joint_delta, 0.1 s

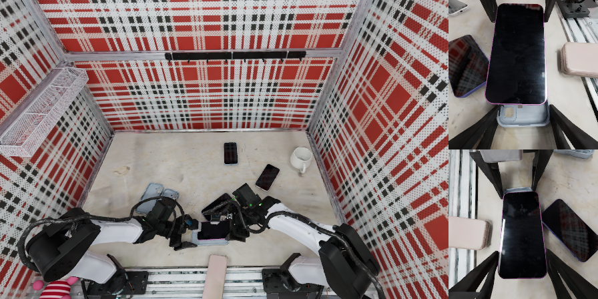R joints 38 73 38 -33 -24 -45, 164 -87 66, 1 52 -85, 100 -3 -1, 71. L joints -39 86 21 12 35 39, 157 47 13, 0 -76 -65, -100 0 0, 75. Camera -119 -69 881, 64 -1 -77, -1 -100 0

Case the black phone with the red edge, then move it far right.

R501497498497496503489 L500500500500500500495
